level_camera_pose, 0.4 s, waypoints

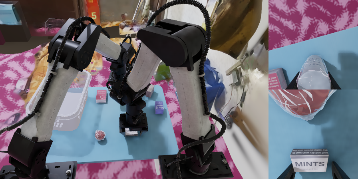R 22 652 450, 2 100 -1, 100 -2 8, 61. L -35 616 697, 6 95 31, 98 0 -18, 41. Camera 666, 3 67 74, 100 -4 0
R505663363502600499600498508061 L491654424506595531598500482041

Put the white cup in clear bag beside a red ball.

R505663362502600499600498508062 L491654424505595531598500482033
